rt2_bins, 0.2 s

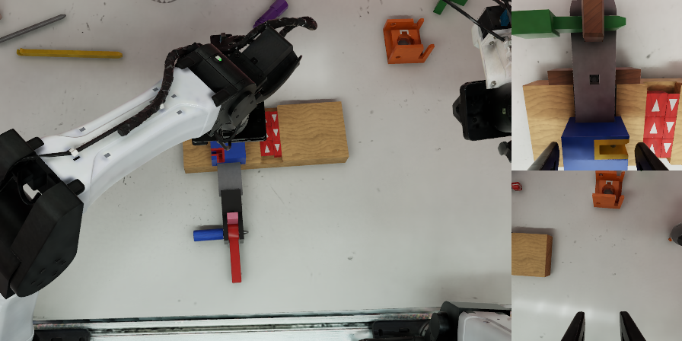R 292 -314 202, 41 6 -91, 13 -99 0, 30. L 323 3 73, 24 0 -97, 5 -100 1, 60. Camera 0 0 854, 31 -5 -95, -3 -100 4

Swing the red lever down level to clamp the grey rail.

0 128 128 128 128 128 128 172 154 145 138 126 125 111 173
